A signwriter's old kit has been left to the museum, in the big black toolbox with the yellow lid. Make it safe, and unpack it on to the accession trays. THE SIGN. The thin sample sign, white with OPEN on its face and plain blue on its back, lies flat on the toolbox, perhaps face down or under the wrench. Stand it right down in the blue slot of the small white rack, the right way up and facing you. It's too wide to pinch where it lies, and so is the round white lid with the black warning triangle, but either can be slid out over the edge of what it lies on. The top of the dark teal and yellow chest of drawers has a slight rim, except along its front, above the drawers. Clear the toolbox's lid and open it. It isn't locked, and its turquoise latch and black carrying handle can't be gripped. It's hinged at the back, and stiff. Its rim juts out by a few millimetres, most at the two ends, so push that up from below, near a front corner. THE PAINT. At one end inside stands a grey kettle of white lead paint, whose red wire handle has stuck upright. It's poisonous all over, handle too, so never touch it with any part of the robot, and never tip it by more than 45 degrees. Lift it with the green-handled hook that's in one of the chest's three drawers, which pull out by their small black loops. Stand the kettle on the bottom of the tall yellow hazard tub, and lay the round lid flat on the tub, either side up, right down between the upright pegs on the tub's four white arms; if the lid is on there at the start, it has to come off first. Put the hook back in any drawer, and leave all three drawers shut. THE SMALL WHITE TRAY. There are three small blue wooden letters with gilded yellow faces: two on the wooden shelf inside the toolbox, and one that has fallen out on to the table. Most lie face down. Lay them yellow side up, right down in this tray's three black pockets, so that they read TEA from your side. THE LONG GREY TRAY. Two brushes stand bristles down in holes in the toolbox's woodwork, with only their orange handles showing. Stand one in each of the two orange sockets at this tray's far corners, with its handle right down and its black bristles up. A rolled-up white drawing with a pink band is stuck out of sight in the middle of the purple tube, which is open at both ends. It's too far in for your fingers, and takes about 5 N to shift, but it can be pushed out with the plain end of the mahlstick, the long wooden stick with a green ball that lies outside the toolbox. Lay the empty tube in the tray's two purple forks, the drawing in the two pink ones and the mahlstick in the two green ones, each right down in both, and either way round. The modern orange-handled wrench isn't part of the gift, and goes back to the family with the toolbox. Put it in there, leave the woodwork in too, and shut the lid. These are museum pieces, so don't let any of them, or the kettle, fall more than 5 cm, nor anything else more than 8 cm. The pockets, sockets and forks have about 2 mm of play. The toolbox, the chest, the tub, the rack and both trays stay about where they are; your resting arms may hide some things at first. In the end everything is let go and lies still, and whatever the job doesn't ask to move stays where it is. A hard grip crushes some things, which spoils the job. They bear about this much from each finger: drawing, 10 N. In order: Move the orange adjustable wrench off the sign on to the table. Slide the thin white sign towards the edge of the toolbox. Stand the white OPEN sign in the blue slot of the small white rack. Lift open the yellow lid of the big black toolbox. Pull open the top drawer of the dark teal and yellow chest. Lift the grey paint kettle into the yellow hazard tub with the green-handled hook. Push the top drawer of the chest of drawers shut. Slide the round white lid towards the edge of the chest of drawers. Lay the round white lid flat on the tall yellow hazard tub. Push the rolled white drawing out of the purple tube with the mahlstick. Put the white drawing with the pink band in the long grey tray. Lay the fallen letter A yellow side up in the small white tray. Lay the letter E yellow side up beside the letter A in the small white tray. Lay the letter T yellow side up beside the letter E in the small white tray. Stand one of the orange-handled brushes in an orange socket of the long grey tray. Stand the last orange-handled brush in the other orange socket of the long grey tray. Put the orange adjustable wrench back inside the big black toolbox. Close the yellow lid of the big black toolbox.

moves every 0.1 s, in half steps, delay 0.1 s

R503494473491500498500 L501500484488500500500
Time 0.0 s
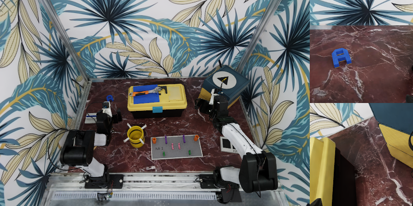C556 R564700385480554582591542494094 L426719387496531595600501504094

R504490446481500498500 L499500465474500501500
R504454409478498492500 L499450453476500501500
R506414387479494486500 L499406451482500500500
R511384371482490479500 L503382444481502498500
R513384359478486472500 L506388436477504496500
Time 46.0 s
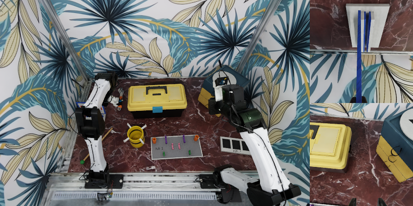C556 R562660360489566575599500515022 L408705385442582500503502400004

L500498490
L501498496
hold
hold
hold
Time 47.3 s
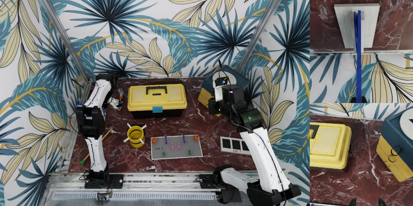C556 R562660360489566574599499515022 L408706383442581496504498400004

L497518515506502499497
L496522511
L496516511
L498518509
L499518506
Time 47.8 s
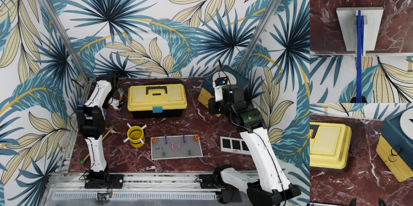C556 R562660360489566574599499515022 L408709384441581497504499400004

L499518506502502500497
L497508507
L497502507
L497502507
L497502507
L497502507
L497502505
L499502506
L499502506
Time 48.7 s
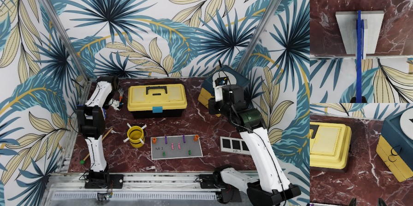C556 R562660360489566574599499515022 L408711384442581497503498400004

L499500506
L499500506
L499500504
hold
hold
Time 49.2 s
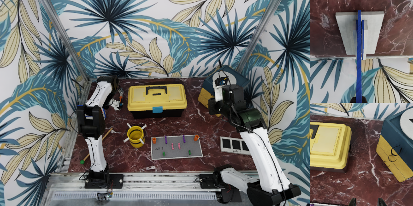C556 R562660360489566574599499515022 L408711384442581497502498400004

L496502503503500495497
L495508505504500489497
L493510504503500485497
L491514504503500483497
L490518502503498483497
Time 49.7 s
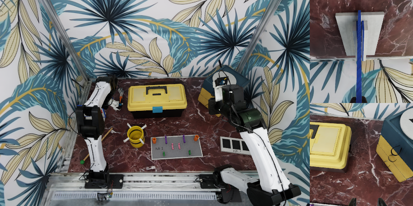C556 R562660360489566574599499515022 L407712384444583498501498400004

L488520500503498485497
L492520500502496487497
L494520501500496490497
L498520500500496492497
L498518502501496494497
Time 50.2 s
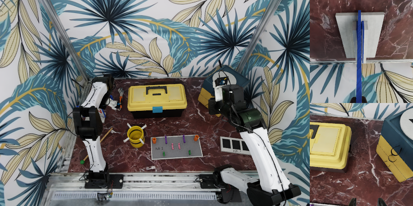C556 R562660360489566574599499515022 L405712384448585499501499400004

L498518500501496494497
L498518502501496494497
L498520500501496494497
L498520502501496494497
L498518502501496494497
L498518502499496494497
L498520502499496494497
L498518502501496494497
L498518502501496494497
L500518502499496494497
R485494519520478490500 L500516502499496494521
R471486540541456480500 L498512502501496494521
R465504552555438469540 L500508500499496494516
R464508556566430461540 L504502491495498495500
